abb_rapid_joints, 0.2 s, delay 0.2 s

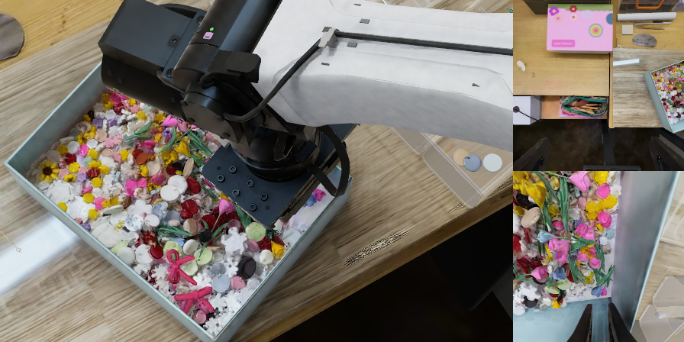R joints 33 108 73 -63 7 14, 268 -79 49, -4 -16 -99, 33 -93 14, 17. L joints 14 77 98 -84 6 11, 273 278 312, 46 2 -89, 2 -100 -1, 95. Camera 58 74 844, 27 -15 -95, -50 -87 0
T_ROB_R: MoveAbsJ [33.0,107.7,73.3,-62.8,6.7,14.2], vmax, fine, tool0;
T_ROB_R: g_MoveTo 16.8;
T_ROB_L: MoveAbsJ [13.9,77.0,97.9,-84.2,5.8,11.2], vmax, fine, tool0;
T_ROB_L: g_MoveTo 94.6;

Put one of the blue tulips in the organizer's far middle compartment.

T_ROB_R: MoveAbsJ [32.1,109.8,75.1,-64.8,3.2,1.8], vmax, fine, tool0;
T_ROB_R: g_MoveTo 17.3;
